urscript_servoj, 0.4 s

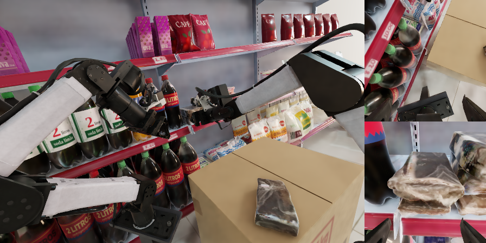R joints 51 123 94 12 3 1, 406 196 613, 63 72 -29, 75 -66 0, 88. L joints -16 36 66 -85 1 2, 121 263 659, 55 -18 -82, -31 -95 0, 92. Camera -252 -8 827, 87 40 -30, 36 -92 -18
servoj([0.8972, 2.1437, 1.6425, 0.2026, 0.0475, 0.0100]) # right
rq_move(11) # right
servoj([-0.2799, 0.6277, 1.1557, -1.4918, 0.0214, 0.0298]) # left
rq_move(1) # left

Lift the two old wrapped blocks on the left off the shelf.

servoj([0.8933, 2.3210, 1.8564, 0.1645, 0.0313, 0.0023]) # right
rq_move(9) # right
rq_move(0) # left
